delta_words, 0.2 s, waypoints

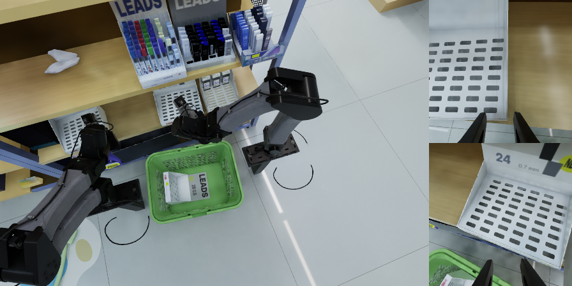R -109 770 389, -43 64 64, 81 -4 59, 33. L -418 787 329, -32 64 70, 92 3 39, 32. Camera 1168, 0 94 35, 100 0 0

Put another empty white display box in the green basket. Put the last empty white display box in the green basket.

R left 45 up 15 away 4 tipaway 4 cw 4 tipleft 5 close 1 L right 1 up 20 away 16 tipaway 6 tipright 1 open 1
